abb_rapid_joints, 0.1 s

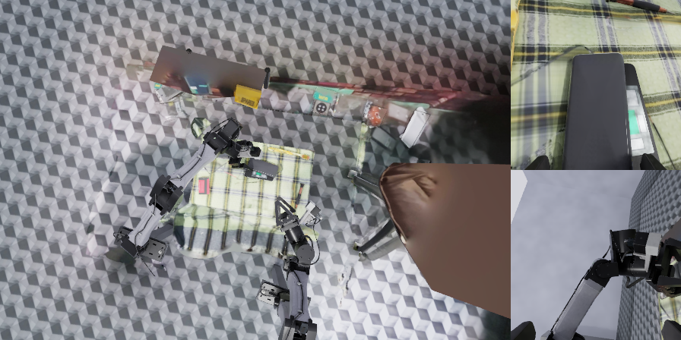R joints 10 82 28 57 -36 81, 362 -140 229, 69 72 3, 14 -8 -99, 92. L joints -20 153 131 -53 52 52, 473 2 33, -12 -78 -61, -96 -6 26, 66. Camera 380 -46 1331, 5 2 -100, 35 -94 0
T_ROB_R: MoveAbsJ [9.9,82.0,27.8,56.9,-36.3,81.5], vmax, fine, tool0;
T_ROB_R: g_MoveTo 92.0;
T_ROB_L: MoveAbsJ [-19.6,152.9,131.3,-53.0,51.5,52.1], vmax, fine, tool0;
T_ROB_L: g_MoveTo 66.0;

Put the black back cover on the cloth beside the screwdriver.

T_ROB_L: MoveAbsJ [-20.1,152.7,130.2,-52.4,51.1,51.2], vmax, fine, tool0;
T_ROB_L: g_MoveTo 65.8;
